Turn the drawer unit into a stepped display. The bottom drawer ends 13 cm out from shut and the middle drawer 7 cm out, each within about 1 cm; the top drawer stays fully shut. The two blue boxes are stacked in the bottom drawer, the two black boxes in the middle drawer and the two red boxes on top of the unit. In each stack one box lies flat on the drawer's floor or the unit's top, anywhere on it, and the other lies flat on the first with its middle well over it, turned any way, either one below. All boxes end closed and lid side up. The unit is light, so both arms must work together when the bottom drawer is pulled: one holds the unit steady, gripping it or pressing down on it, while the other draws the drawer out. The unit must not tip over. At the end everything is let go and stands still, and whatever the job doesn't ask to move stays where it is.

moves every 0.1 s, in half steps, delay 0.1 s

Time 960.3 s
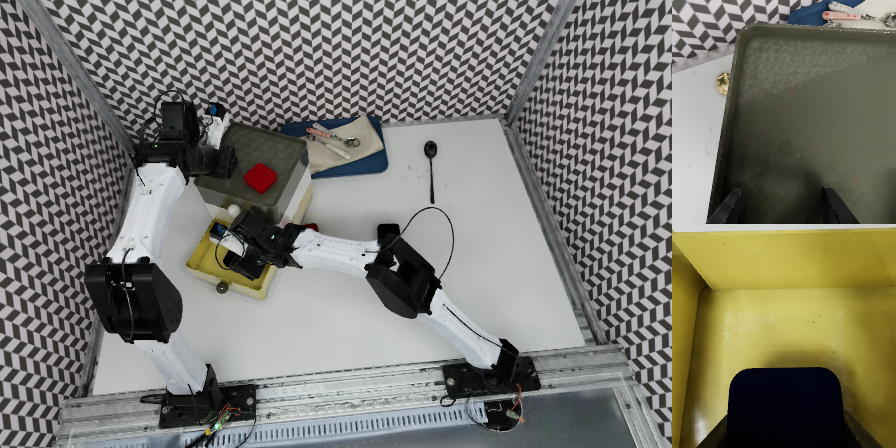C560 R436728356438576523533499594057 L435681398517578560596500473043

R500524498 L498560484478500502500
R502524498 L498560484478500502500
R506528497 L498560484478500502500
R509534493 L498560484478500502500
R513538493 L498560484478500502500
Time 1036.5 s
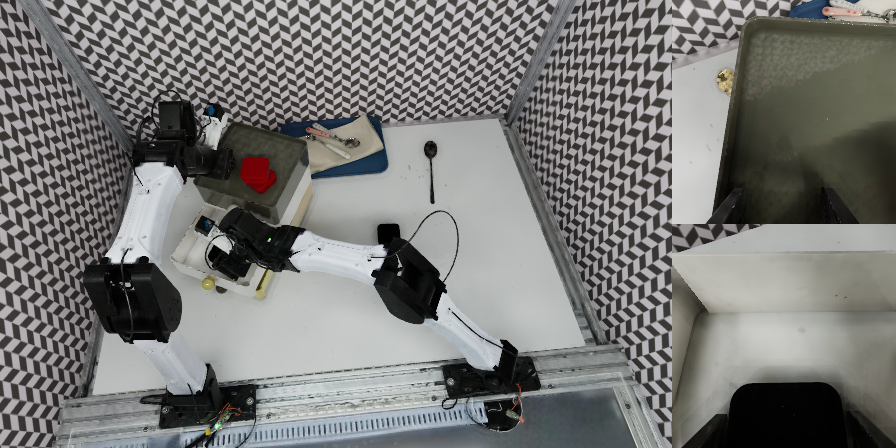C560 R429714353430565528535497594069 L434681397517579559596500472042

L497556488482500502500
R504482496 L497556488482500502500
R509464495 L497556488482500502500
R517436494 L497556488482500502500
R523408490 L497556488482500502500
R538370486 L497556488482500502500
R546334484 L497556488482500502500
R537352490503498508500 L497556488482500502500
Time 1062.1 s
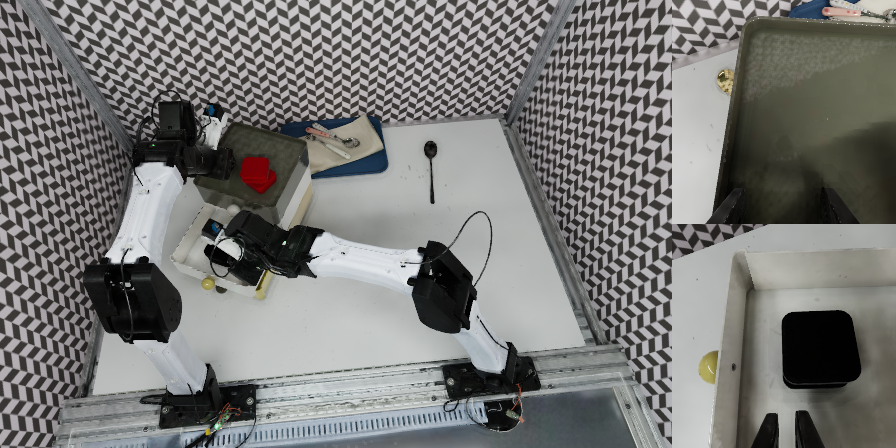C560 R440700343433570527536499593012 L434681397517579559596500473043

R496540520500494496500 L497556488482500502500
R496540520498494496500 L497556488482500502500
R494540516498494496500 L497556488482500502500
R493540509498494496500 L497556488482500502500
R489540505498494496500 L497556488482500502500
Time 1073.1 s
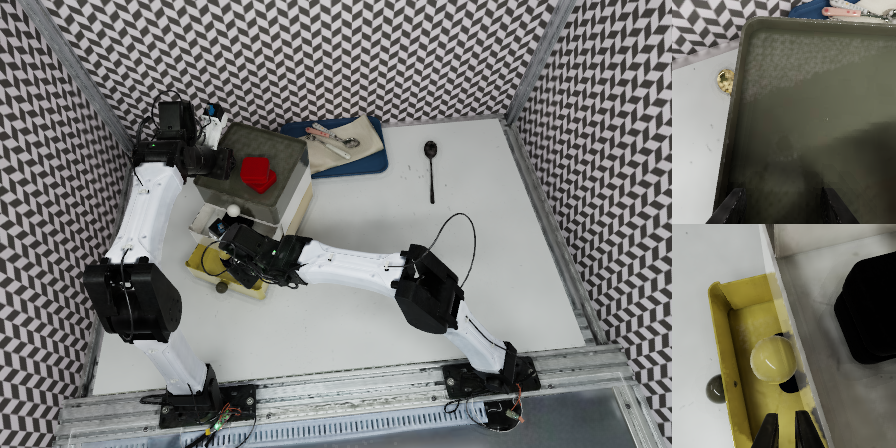C560 R441710347445573540557498582012 L434681397517579559596500473043

R501482508 L497556488482500502500
R501482506 L497556488482500502500
R501482506 L497556488482500502500
R501482508 L497556488482500502500
R501482508 L497556488482500502500
R501482506 L497556488482500502500
R501482506 L497556488482500502500
R501482506 L497556488482500502500
R501482506 L497556488482500502500
R505470494 L497538490484500500500
R506458480 L497520490486500501500
R523442470 L497492490490500499500
R540428462504502504500 L499466494494500497500
R562426460503500506500 L498438502502502496500
R574432461505500509500 L497418508508502497500
R567446472505500509500 L499426506508502497500
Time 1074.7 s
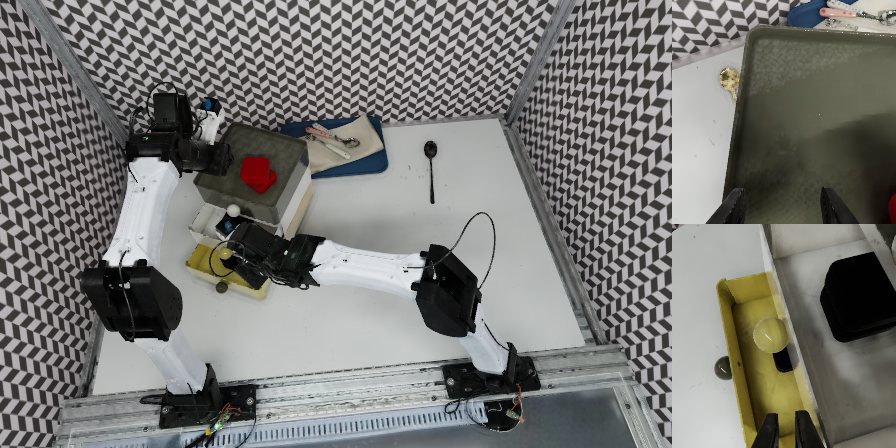C560 R449702344445572541557497582012 L434674396517580558596500473043

R564450478505500511500 L493436493509500495500
R564450482507500511500 L482446480511496493500
R576450483507500511500 L474438473513494491500
R549456489507500511500 L478438476515496491500
R549454491507500511500 L473434465521494492500
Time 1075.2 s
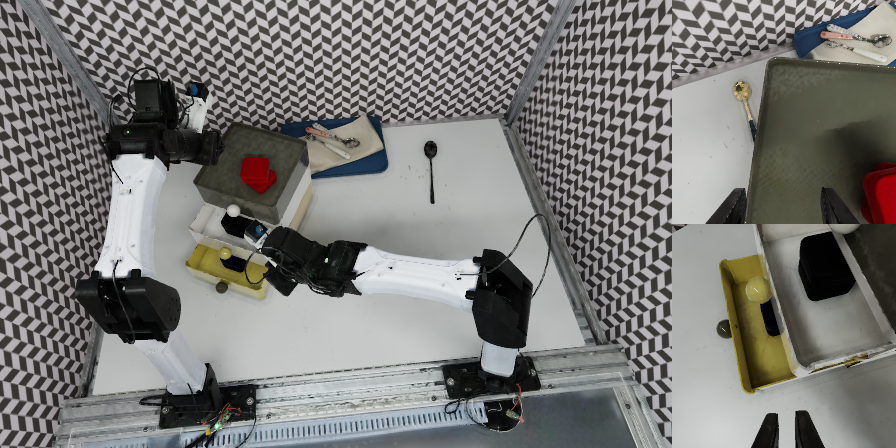C560 R464695339442570542557498582012 L432663394516576563597500475043

R547460493505498509500 L472446459523494492500
R557470490503498506500 L466454456523492492500
R551466489503498506500 L469450469525494492500
R531472489503498506500 L481454490523496494500
R523480488504498504500 L486462497520498496500
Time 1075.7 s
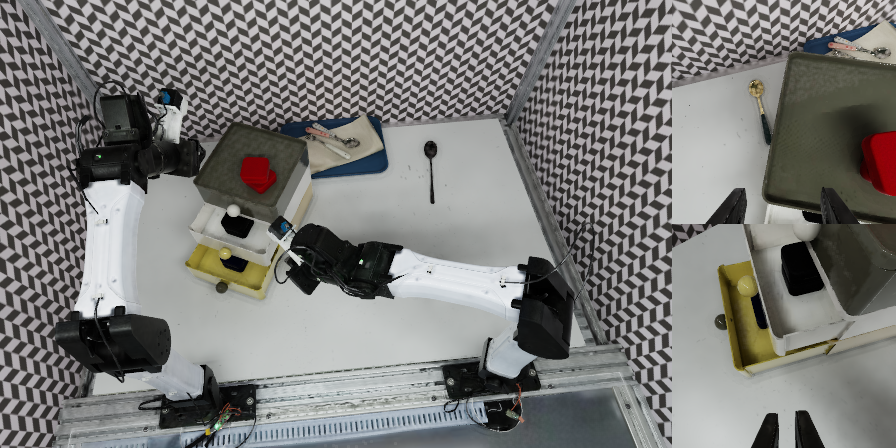C560 R473689338439566545558498581012 L425657384514571569598499481043

R523488490 L488470497519498496500
R525490490 L487472493517498496500
R523484492502498504500 L485466492519498496500
R523484492 L488462495518500498500
R523490490 L488464497518500498500
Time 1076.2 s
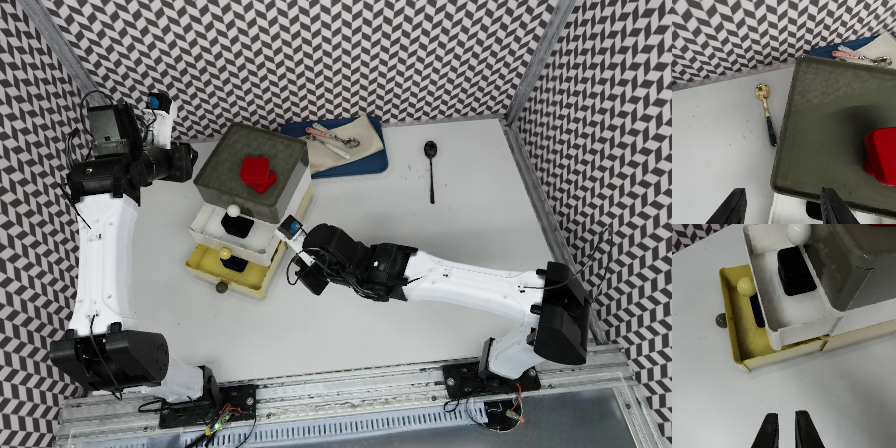C560 R477686337438564546558498581012 L423655381513567573599499483043

R519490490 L490468497516500498500
R519492490 L488470497516500498500
R515494491 L492472499514500497500
R511498493 L496474504512502497500
R507500493 L499476508512502497500
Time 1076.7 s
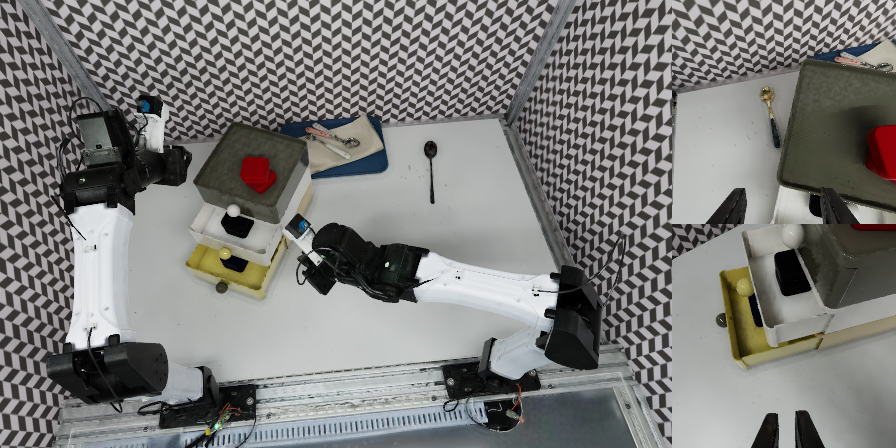C560 R480684337437563546558498581012 L421653379512564576599499485043

R507502493 L499478508510502497500
R507502493 L497478508510502499500
R507502493 L497478508510502499500
R507502493 L497478508510502499500
R507502493 L497478508510502499500
R505502494 L499478508510502499500
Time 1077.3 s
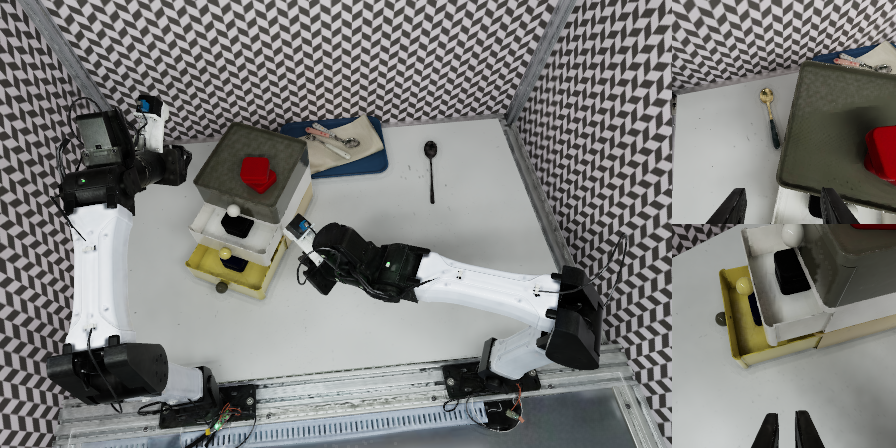C560 R480684337437563546558498582012 L421653379512564576599499485043

R502502496 L497478508510502499500
L499480506510502499500
L499482506508502499500
L499482506508502499500
L500484504508502499500
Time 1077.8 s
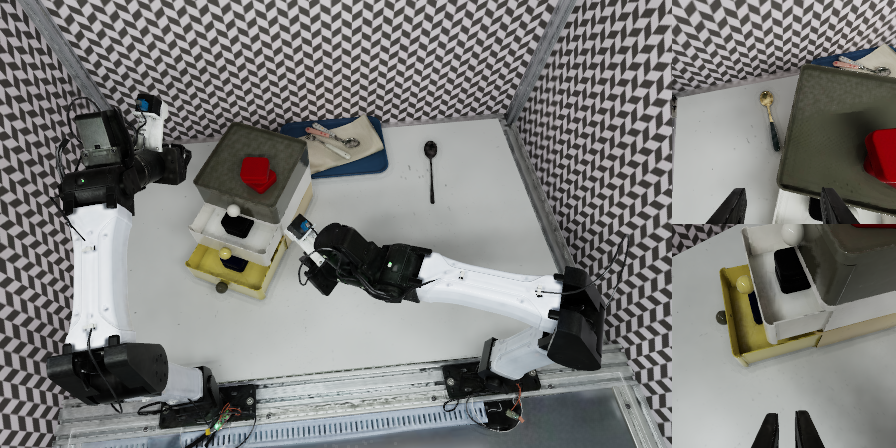C560 R481684336437563546558498582012 L421652379513563577599499484043

L498484504508500499500
L498484504508500499500
L498484504506500499500
L498486504506500499500
L498486504506500499500
L498486504506502501500
L498486504506502501500
L498486504506500501500
L498486504506500499500
L498486504506500499500
L498486504506502501500
R500500500502500500540 L498486504506502501540
R500500500502500500540 L498486504506502501540
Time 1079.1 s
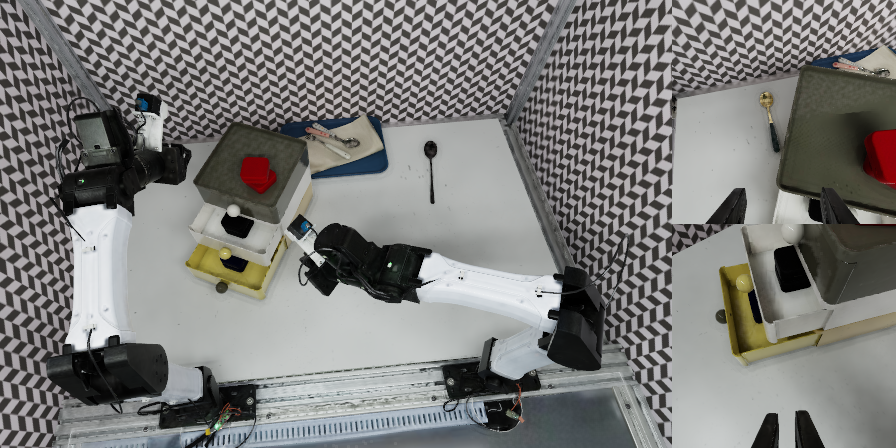C560 R481685336438563546558498582021 L421652379513563577599499485051

R500498500502500500540 L498486504506500499534
R498496502500500502540 L500486504506500499513
R498496502500500502534 L500486504506502499507
R498496502500500502515 L500486504506502501500
R498496500 L500486504
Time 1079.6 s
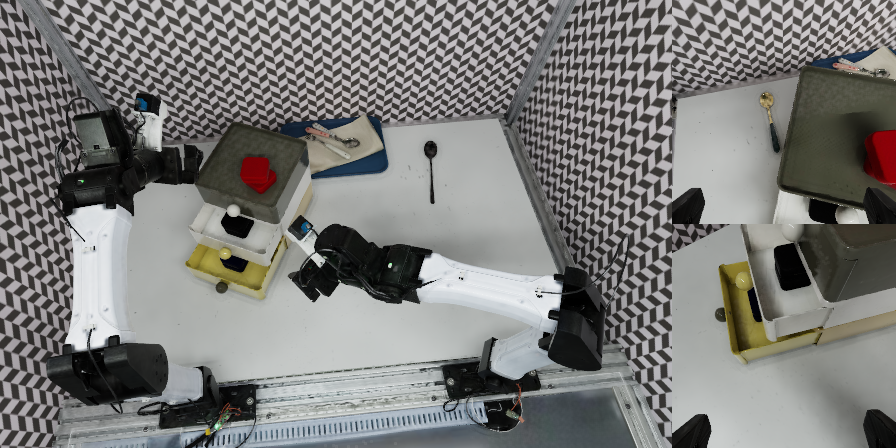C560 R481685336438564546558498582092 L421652379513562577599499485093

R498496502 L500486504
R498496502 L500486504
R498496502 L500486504
R498496500 L500486504
R498496500 L500486504
R498496500 L500486504
R498496502 L500488502
L500490502
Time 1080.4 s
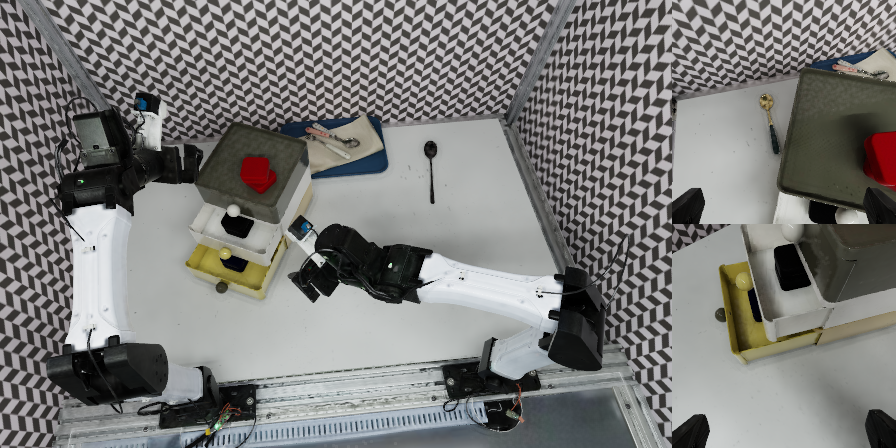C560 R481685336438564546558498582093 L421651380513562578599499484093

L500490500
L500492500
L500492500
L500492500
L500492500
L500492500
L500492500
L500492500
L500492500
L500492500
L500492500
L500492500
L500494500
L500496500
hold
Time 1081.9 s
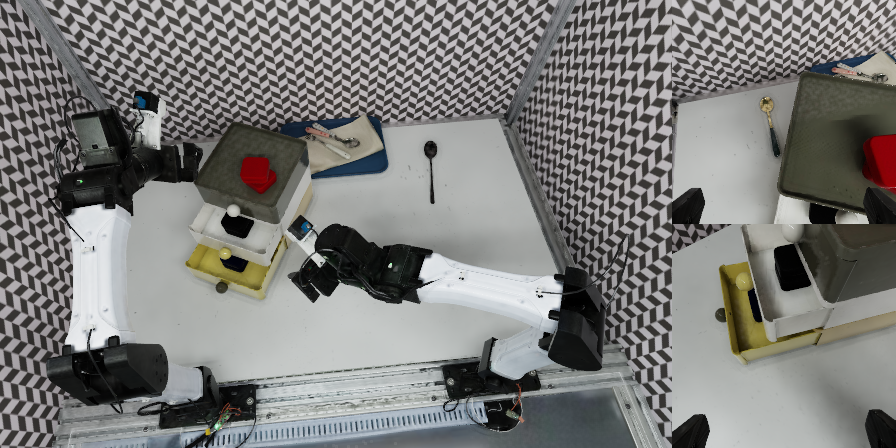C560 R481685336438563546557498582093 L421650380513561578599499484093

hold
hold
hold
hold
hold
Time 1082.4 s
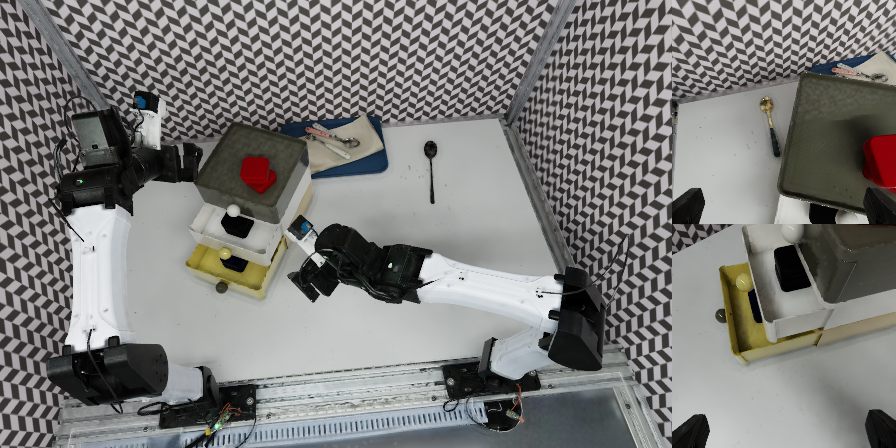C560 R481685336437563546557498582093 L421650380513561578599499484093

hold
hold
hold
hold
hold
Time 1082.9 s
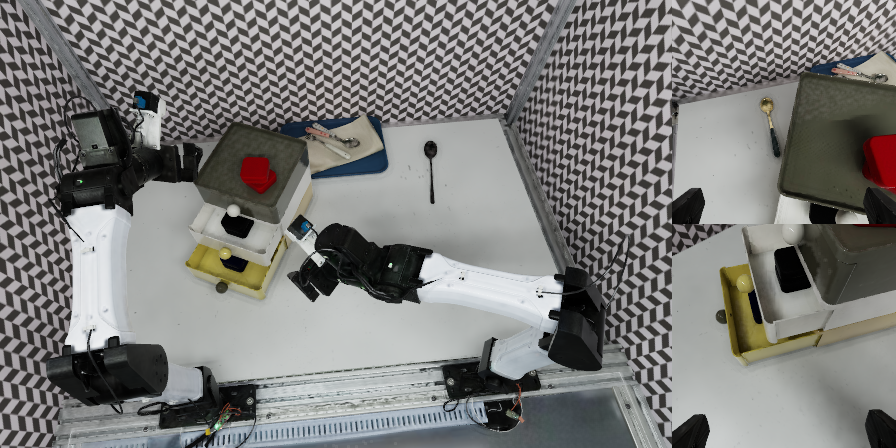C560 R481684336437563546558498582093 L421650380513561578599499484093

hold
hold
hold
hold
hold
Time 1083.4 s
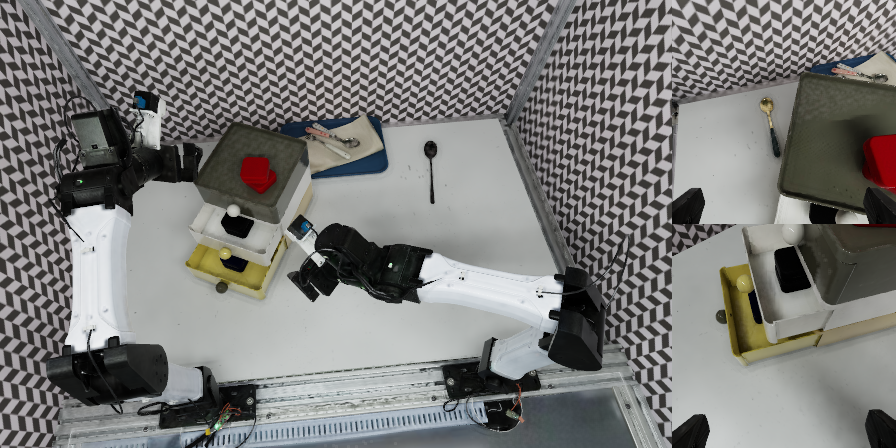C560 R481684336437563546558498582093 L421650380513561578599499484093

done
